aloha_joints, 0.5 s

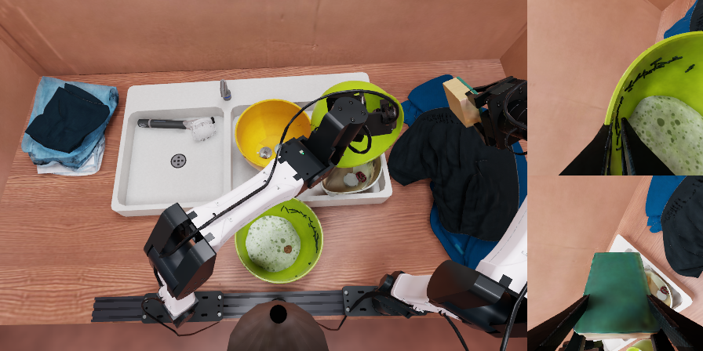R joints -33 86 105 -71 -33 35, 339 -371 372, 73 16 -67, -54 -47 -70, 55. L joints -52 109 93 1 -20 61, 404 -175 327, 83 -50 -25, -40 -21 -89, 7. Camera 3 19 887, 38 2 -93, -3 -100 -4
[-0.907, 1.910, 1.619, 0.022, -0.350, 1.071, 0.08, -0.572, 1.506, 1.828, -1.234, -0.568, 0.610, 0.60]

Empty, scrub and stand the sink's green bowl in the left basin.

[-0.885, 1.825, 1.630, -0.069, -0.397, 0.906, 0.00, -0.572, 1.506, 1.828, -1.234, -0.568, 0.610, 0.16]
